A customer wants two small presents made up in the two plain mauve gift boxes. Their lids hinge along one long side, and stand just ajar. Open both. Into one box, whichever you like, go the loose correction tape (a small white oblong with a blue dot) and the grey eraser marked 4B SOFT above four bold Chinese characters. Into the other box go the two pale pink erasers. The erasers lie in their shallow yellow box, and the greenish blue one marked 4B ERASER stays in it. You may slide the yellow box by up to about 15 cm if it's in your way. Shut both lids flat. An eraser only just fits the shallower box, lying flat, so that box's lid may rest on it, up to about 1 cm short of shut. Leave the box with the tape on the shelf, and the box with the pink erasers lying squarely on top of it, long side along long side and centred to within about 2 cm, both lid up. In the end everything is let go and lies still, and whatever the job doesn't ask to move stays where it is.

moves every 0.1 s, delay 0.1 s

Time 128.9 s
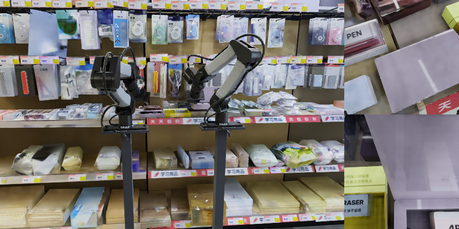C513 R531565621496568573600498507009 L458562600519572567595503470092

hold
R488492498 L487498495499495501500
R475484497 L476496492500491501500
R475483498 L476496492500491501500
R471485499502502501492 L479498491499494501500
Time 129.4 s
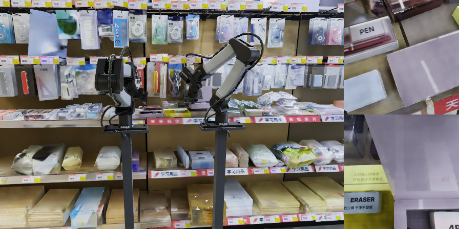C513 R524562620493568572599499511009 L452560599512571569598504479092

R473492498501504500492 L481501489497497500500
R466496496501504498492 L478499489498497500500
R461495496501504500492 L479498489499498500500
R462494498502505500492 L483497490500500500500
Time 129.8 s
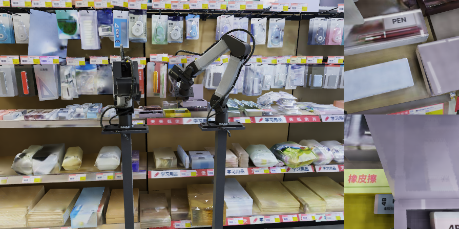C513 R511561619492569572599499512009 L443560596504573569599504489092

R463495498502506500492 L485497490500501499500
R479496500502505499492 L493498493500503499500
R479497499503505498492 L493498494500503499500
R478497498503505497492 L491499493499503499500
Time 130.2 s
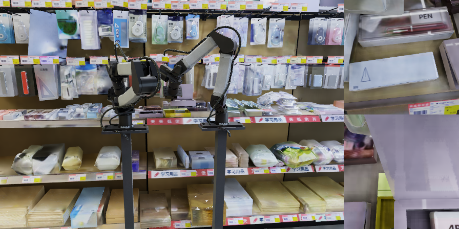C513 R499559618492569572599502510009 L437559593501572569600505493092

R467498497502504497492 L482498491499499499500
R477498497502503497492 L489499494
R479498498502503497492 L488498494500502499500
R479499498502503496492 L484498493501501498500
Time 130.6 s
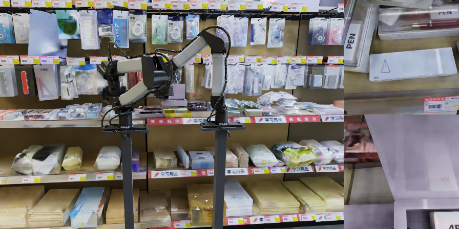C513 R488559617491569572600503509009 L430559591497573568600506499092

R469499497502503495492 L474496490501497498500
R478500497502502495492 L484497494
R481500497502502495492 L483496495502501499500
R482501497502503494492 L478495493502499500500
